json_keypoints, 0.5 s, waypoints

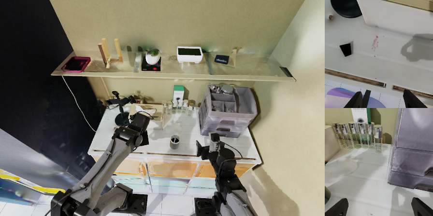R 276 -171 95, 93 19 -31, 20 -98 0, 88. L 254 180 118, 46 11 -88, 26 -97 1, 58. Camera -96 41 774, 66 3 -75, 5 -100 1
{"right": {"points": [163.8, -193.8, 132.1, 264.9, -118.2, 94.8, 286.3, -224.3, 94.8]}, "left": {"points": [198.2, 166.8, 223.9, 264.1, 142.7, 119.0, 243.7, 218.0, 118.0]}}

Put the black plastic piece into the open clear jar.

{"right": {"points": [163.8, -193.8, 131.9, 264.9, -118.3, 94.6, 286.2, -224.1, 94.6]}, "left": {"points": [235.8, 249.9, 177.8, 312.4, 251.2, 77.6, 273.2, 318.4, 78.6]}}
